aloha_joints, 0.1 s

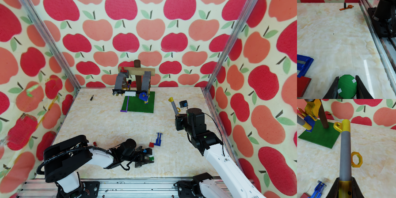R joints 14 57 43 -20 0 0, 315 -223 203, 80 20 -56, 24 -97 0, 20. L joints -59 104 30 41 27 16, 138 -69 32, 0 -87 -49, -100 0 0, 28. Camera -59 -56 798, 65 0 -76, 0 -100 0
[-1.032, 1.821, 0.515, 0.720, 0.474, 0.283, 0.30, 0.252, 0.998, 0.747, -0.352, -0.001, -0.002, 0.20]

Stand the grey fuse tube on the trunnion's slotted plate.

[-1.031, 1.824, 0.515, 0.726, 0.475, 0.283, 0.47, 0.252, 0.998, 0.747, -0.352, -0.001, -0.002, 0.00]
